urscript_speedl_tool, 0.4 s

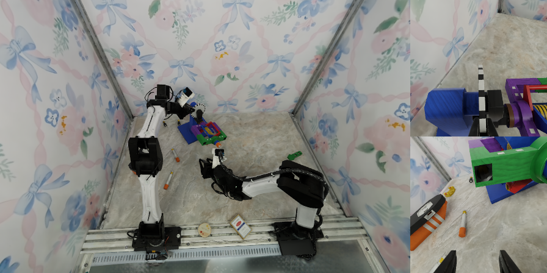R 3 732 427, -51 26 82, 81 45 36, 41. L -64 622 676, 75 49 44, 51 0 -86, 5. Camera 859, 1 78 62, 100 -1 0

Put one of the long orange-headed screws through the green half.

speedl(in_tool([-0.055, -0.094, 0.098, -0.09, -0.14, -0.40]), a=5) # right
rq_move(141) # right
speedl(in_tool([0.000, 0.000, 0.000, 0.00, 0.00, 0.00]), a=5) # left
rq_move(255) # left
